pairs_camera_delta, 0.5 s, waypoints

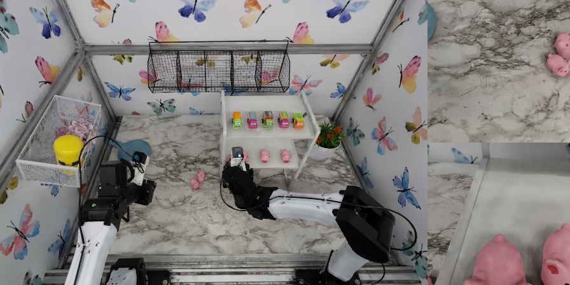R 71 77 839, -10 -50 86, 99 -9 7, 37. L -217 134 756, 18 -7 98, 97 19 -16, 45. Camera 872, 1 -63 -77

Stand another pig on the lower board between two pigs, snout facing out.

R: position x=-19 y=+34 z=-34 rotation rx=+0.3 ry=-5.9 rz=-2.9 grip=-1 | L: rotation rx=+0.0 ry=+0.1 rz=+0.0 grip=+1
